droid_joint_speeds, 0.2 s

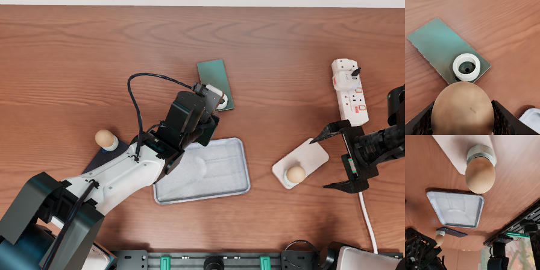R joints -16 86 64 -82 -31 53, 217 -228 160, -4 54 -84, -96 -24 -11, 95. L joints -35 94 44 10 0 -1, 361 21 95, 64 -40 -66, -53 -84 0, 43. Camera 64 35 785, 32 -1 -95, 0 -100 1

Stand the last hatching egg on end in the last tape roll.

[0.01, -0.01, -0.01, 0.00, 0.00, 0.01, 0.00, 0.01, 0.01, -0.02, 0.03, 0.01, 0.00, 0.60]
